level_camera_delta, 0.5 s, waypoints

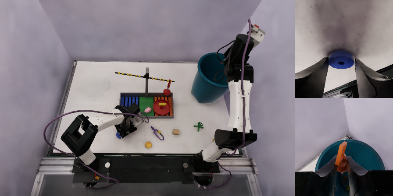R 432 549 581, 53 23 82, 80 19 -57, 15. L -136 969 298, -1 100 -1, 57 0 -82, 46. Camera 987, 2 87 49, 100 -2 0

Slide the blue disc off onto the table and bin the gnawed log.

R500500500500500500485 L500499500500500500512
